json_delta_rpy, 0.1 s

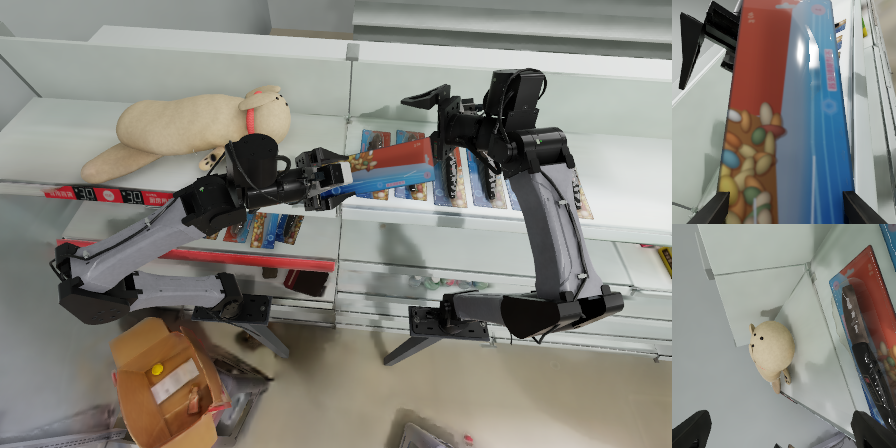R 291 -117 432, 52 78 -35, -29 -23 -93, 91. L 169 1 405, 42 -88 -20, -78 -25 -57, 61. Camera -195 4 842, 51 3 -86, 7 -100 1

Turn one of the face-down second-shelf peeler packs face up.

{"right": {"position": {"x": -4.8, "y": -2.4, "z": 5.7}, "rotation": {"roll": 1.5, "pitch": -0.9, "yaw": 0.9}, "grip": 1.00}, "left": {"position": {"x": 6.6, "y": 4.4, "z": 7.0}, "rotation": {"roll": 0.9, "pitch": -4.0, "yaw": 0.2}, "grip": 0.22}}
